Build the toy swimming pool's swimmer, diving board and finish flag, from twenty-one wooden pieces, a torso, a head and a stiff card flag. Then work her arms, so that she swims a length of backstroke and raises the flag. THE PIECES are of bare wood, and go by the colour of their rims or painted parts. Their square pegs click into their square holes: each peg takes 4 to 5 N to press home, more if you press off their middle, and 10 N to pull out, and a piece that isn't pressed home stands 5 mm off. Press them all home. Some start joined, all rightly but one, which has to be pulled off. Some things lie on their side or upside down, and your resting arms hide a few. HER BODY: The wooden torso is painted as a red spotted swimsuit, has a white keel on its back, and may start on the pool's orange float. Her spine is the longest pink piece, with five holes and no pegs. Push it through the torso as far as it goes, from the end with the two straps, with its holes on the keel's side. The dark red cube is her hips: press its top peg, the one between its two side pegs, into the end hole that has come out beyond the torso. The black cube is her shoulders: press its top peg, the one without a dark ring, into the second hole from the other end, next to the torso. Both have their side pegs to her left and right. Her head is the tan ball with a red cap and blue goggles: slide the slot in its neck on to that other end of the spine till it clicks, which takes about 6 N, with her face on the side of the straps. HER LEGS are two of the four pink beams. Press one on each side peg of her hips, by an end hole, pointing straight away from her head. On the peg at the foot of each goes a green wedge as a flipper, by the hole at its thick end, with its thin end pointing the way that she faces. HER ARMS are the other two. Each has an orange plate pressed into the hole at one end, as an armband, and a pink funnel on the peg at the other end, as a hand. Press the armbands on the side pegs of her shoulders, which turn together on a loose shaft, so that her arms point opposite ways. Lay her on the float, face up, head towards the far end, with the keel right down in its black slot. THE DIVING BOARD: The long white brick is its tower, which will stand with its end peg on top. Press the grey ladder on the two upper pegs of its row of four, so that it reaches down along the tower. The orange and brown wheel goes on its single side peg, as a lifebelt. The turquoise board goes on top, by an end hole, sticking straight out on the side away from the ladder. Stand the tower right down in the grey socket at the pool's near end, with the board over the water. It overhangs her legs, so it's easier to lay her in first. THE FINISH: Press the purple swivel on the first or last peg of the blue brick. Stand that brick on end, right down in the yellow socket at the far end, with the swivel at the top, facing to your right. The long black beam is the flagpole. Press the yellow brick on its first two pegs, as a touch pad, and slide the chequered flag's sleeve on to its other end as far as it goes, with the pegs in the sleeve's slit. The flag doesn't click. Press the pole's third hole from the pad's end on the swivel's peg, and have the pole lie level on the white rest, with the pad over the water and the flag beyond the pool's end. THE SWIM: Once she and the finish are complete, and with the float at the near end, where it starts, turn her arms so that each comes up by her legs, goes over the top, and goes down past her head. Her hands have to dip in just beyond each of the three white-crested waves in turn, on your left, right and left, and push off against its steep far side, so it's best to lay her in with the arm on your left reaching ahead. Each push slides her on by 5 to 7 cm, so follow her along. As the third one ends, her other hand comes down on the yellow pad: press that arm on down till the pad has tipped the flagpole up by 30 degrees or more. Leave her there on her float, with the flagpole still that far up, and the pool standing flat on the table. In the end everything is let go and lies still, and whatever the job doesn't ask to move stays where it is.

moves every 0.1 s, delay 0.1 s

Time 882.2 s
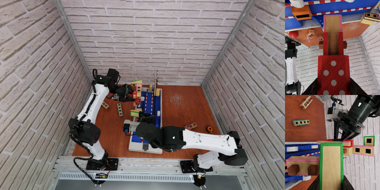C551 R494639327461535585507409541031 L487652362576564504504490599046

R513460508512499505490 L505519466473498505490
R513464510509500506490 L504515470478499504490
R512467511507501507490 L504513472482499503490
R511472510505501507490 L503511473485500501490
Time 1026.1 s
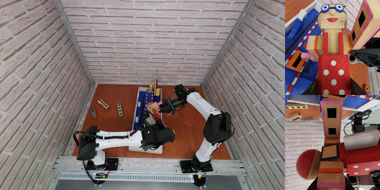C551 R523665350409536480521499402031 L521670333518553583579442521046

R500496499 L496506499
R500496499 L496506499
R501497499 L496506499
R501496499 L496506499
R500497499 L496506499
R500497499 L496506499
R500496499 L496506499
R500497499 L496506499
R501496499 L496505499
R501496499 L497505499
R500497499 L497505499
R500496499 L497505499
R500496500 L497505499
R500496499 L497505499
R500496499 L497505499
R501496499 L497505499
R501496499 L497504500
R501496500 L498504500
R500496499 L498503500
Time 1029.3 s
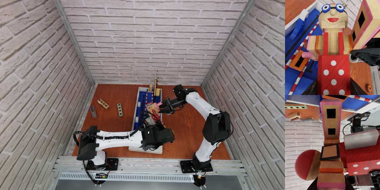C551 R522667350409537479524503403031 L520671333518556581580444521046

R502495499511492504490 L497488498488510495490
R502495498511492504490 L497488497488511495490
R502497497510492503490 L498488496488512495490
R502497496510492503490 L498489496487512495490
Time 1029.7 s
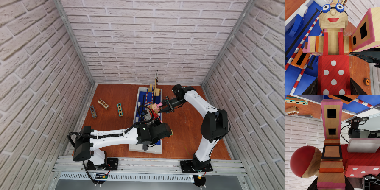C551 R522667350410537476531514406031 L519670334524563574580444521046

R502496496510492503490 L498488497487512495490
R503496496510492503490 L498488497487512495490
R503495495509492503490 L499486496488512495490
R503494495509492504490 L499485496488512494490
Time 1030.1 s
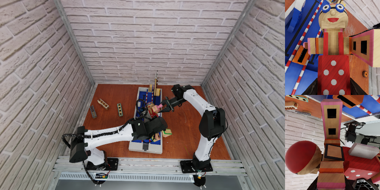C551 R522667350412538473538525411031 L518669335531569565580444521046

R502493494508492504490 L498485496488512494490
R502493494508492504490 L498485496487512494490
R503493494508492504490 L498484496487512494490
R503493494508492503490 L498484496487513494490
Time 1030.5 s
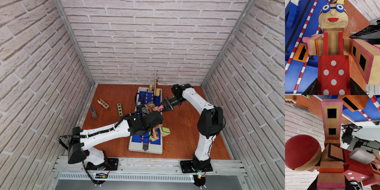C551 R522668350413539470544535417031 L517667336537575555581445521046

R503493493508491503490 L497485495488513494490
R503493493505494502490 L498487494491510495490
R503493493505495503490 L500488493493507495490
R503491494507495504490 L500487494495505495490
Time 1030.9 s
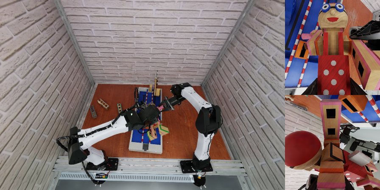C551 R522668350414539467547535419031 L516667336541578547582446519046

R503491495508496504490 L500488495496504495490
R502492496507497503490 L500488496496504495490
R502492496504498502490 L500489495497504496490
R502492496502499502490 L500489495497503496490
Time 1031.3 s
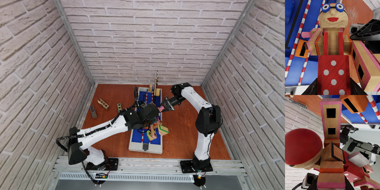C551 R522668350414539467548540422031 L516666336542579545582446519046

R502492497 L500489495497503496490
R502492496 L501489495497503496490
R502492496 L501489495497503496490
R502492496 L501489495497503495490
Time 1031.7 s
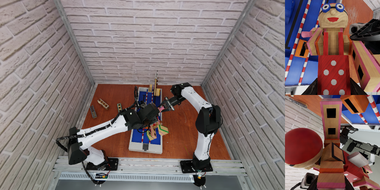C551 R522668350414539467548541423031 L516666336542579545582446519046

R502492497 L501489495497503496490
R502492496 L501489495497503495490
R502492496 L501489495497503496490
R502492496 L501489495497503496490
R502492496 L501489495497503496490
R502492496 L501489495497503495490
R502492496 L501489495497503495490
R501492497 L501490496498503496490
R501493497 L501490496498502496490
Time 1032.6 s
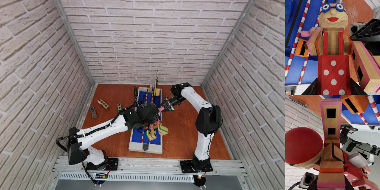C551 R522668349414539466549542424031 L516666335542579544582446519046

R500493497 L501490496499502496490
R500493497 L501490497499502496490
R500493497 L501490497499502496490
R500493497 L501490497499502496490
R501493498 L501491497499502496490
R501493498 L501490497499502496490
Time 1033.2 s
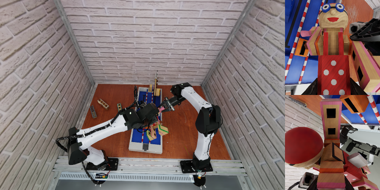C551 R522668349414539466549542424031 L516666335543579544582445519046

R501493498 L501491497499502497490
R500493498 L501491497499502497490
R500493498 L501491497500502497490
R500493498 L501491498500502497490
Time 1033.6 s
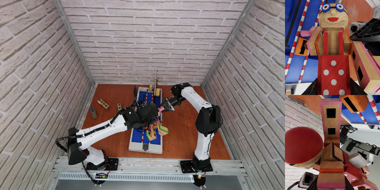C551 R522668349414539466549542424031 L516666335543579543581445519046

R500493498 L501492498500502497490
R500493498500500500518 L501492498500502497490
R500493498500500500518 L501492498500502497490
R500494499500500500516 L501492498500502497490
R500497499 L508486500502502494490
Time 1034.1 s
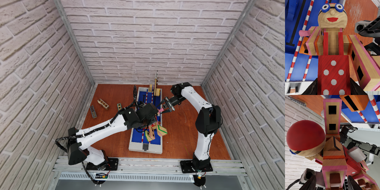C551 R522666349414539466549542424047 L512668334538583540584451522046

R500498499 L514482503504502491490
L515481504504502490490
R509498516510501503500 L515481504504502490490
R518497533519501505500 L515481504505502490490
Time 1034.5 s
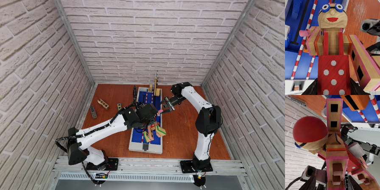C551 R522666349414539466549543424047 L512669333538584539585451522046

R523498540524500504500 L514481504505502491490
R524506539523499502500 L514481505505501491490
R522516522518496496500 L512480505507503496490
R523520510515495491500 L510478506509505502490
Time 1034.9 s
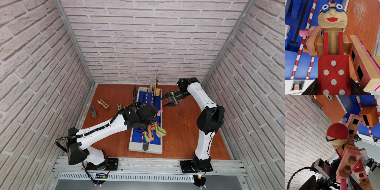C551 R531661362411541481544566439047 L512669333538584539585452522046

R528519498515494487500 L505475508514507512490
R533516491517493483500 L503474511518509520490
R539511482518493481500 L499479512520511527490
R542508474518492480500 L493484512520511532490
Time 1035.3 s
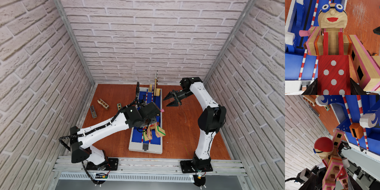C551 R538664361417554484554570454047 L512663334528585545593465509046

R541509472519491479500 L490487513519510533490
R541513474520491478500 L489487513519509531490
R540518483524492478500 L491489512516506524490
R540520494529493478500 L493492511514504517490
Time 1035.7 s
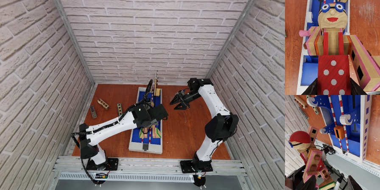C551 R549664351429570491569567472047 L509662335508584553600493495046

R540520506534493477500 L497493511511502510490
R540519514538494476500 L500494511510501506490
R541519518539495475500 L503496510509500505490
R542517520539497474500 L504499510508500504490
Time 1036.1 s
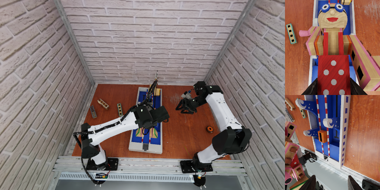C551 R559668347444582510582557496047 L507661335503582556600501493046

R543514522538498473500 L504510510508500504490
R543512525538500472500 L505520510508500503490
R539510525534501474500 L505534512507500503490
R536507526530503476500 L507538513508500500490
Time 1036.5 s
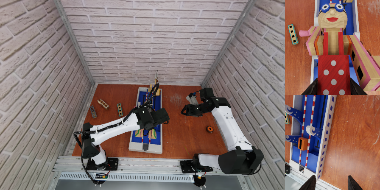C551 R569672346462586535593535514047 L506670335498583556599508492046

R531503526526504480500 L510531515509500496490
R528502525523504483500 L511523515510500494490
R524501523519504486500 L512511516510499493490
R521499521516505488500 L511505516510499493490
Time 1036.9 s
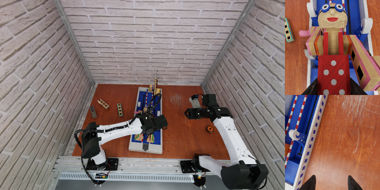C551 R576674348476583550597517519047 L506684336497583556599510490046

R517498520514505490500 L510501515509499493490
R515499517512505491500 L508501513509499495490
R513499516511504492500 L506499512508498496490
R512499515510504494500 L506497511508498496490
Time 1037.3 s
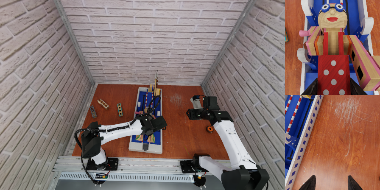C551 R579674349482581557598509518047 L507688337499582557599508491046

R511498515509504495500 L505497511508498497490
R509498514508504495500 L504498510507498497490
R508498514508503496500 L503497510507498498490
R508499513507503496500 L503495510507499498490
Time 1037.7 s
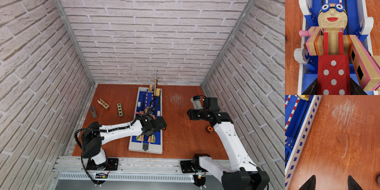C551 R580674350484579559598506518047 L508689337500582557599507491046

R507499512506503497500 L504494510507499498490
R506499513506503497500 L504494509507499498490
R506499513506504498500 L503493509507498498490
R506499513506504498500 L503493509507498498490
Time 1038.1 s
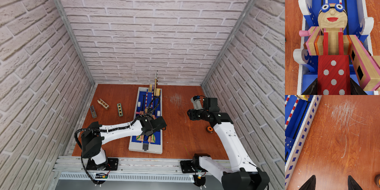C551 R580674350485579559598505519047 L508689338500582557599506491046

R506499512506504498500 L503494509507498498490
R506499512505504498500 L503493509507498498490
R506499512505504498500 L503494509507498498490
R506499512505504498500 L503494509507498498490
R506499512505504498500 L503494509507498498490
R506499512505504498500 L503493509507498498490
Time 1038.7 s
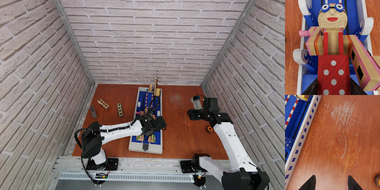C551 R580674350485579560598504518047 L508689338500582557599506491046

R505499511505503498500 L503493509507498498490
R504499509504502499500 L502494508506499499490
R502498507503502500500 L501494507506499499490
R501498505 L501495507505499499490
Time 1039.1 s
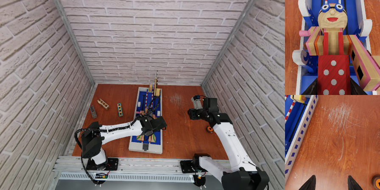C551 R581674352488577562599502517047 L508689338501581558599505491046

R500499504 L501494507505499499490
R500499504 L501493507506499499490
R500499504 L501493507505499499490
R500499503 L501493507505499499490
R500499504 L501493506505499499490
R500499503 L501493506505499499490
R501499503 L501493506505499499490
R501499503 L502493506505499499490
R500499503 L502493506505499499490
R499499503 L501494506505499499490
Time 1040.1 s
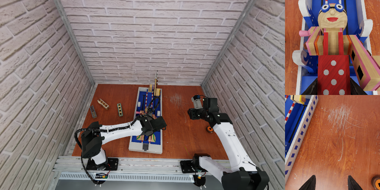C551 R582674352488577562599502517047 L508689338501581559599506491046

R500499503 L502494505505499499490
R500499503 L502494505505499499490
R500499503 L501495505504499499490
R500499503 L501495504504499499490
